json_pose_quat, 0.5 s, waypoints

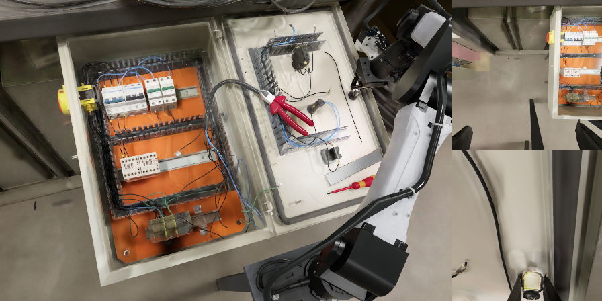R 399 -590 -109, 16 3 -99, -13 -99 -5, 18. L 278 275 318, 47 1 -88, -2 -100 -2, 92. Camera 56 1 549, 34 -25 -91, -30 -94 15
{"right": {"position": [0.399, -0.590, -0.109], "rotation": [0.020, -0.995, 0.067, -0.078], "gripper": 0.018}, "left": {"position": [0.278, 0.275, 0.318], "rotation": [0.009, -0.970, 0.010, -0.245], "gripper": 0.092}}

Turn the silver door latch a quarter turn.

{"right": {"position": [0.398, -0.597, -0.111], "rotation": [0.041, -0.957, 0.276, -0.075], "gripper": 0.003}, "left": {"position": [0.278, 0.275, 0.319], "rotation": [0.009, -0.969, 0.011, -0.245]}}
